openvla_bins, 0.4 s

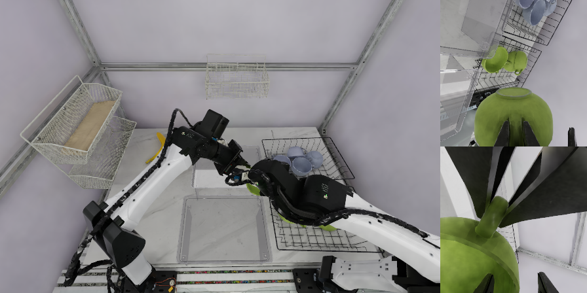R 145 64 579, 0 -32 95, 9 -94 -32, 42. L 83 64 606, 75 38 54, 59 -76 -27, 11. Camera 796, 1 -64 -76

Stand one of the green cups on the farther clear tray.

128 128 130 128 128 128 117 128 128 128 128 128 128 0
